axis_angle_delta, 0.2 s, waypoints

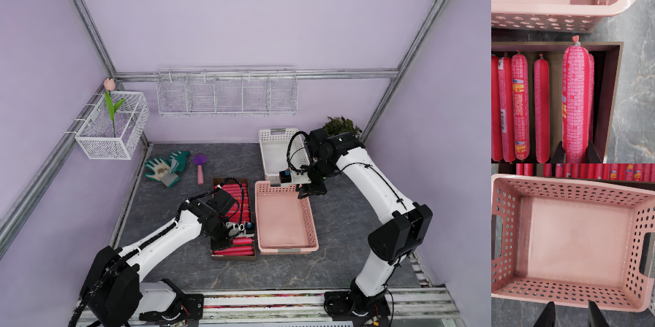R 297 -126 209, -4 35 -94, 100 10 -1, 28. L 180 115 90, 1 -32 -95, -100 -5 0, 15. Camera -113 67 870, 64 -1 -77, -2 -100 0

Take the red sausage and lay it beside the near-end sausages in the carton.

right gripper: 2.7
left position: 1.2 -0.2 -0.7; rotation: 0.09 0.80 0.60 0.2; gripper: 1.0
